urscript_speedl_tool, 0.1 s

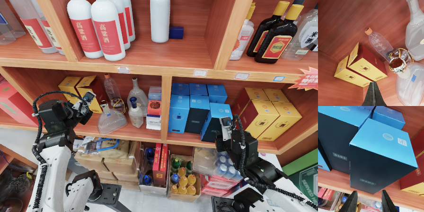R 285 546 344, 3 42 91, 97 -25 8, 35. L -329 448 436, 4 26 96, 75 63 -20, 0. Camera 734, 0 73 68, 100 0 0

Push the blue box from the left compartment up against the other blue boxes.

speedl(in_tool([-0.122, -0.006, 0.059, 0.01, -0.05, 0.54]), a=5) # right
rq_move(133) # right
speedl(in_tool([-0.002, 0.005, 0.002, 0.04, -0.01, -0.01]), a=5) # left
rq_move(255) # left
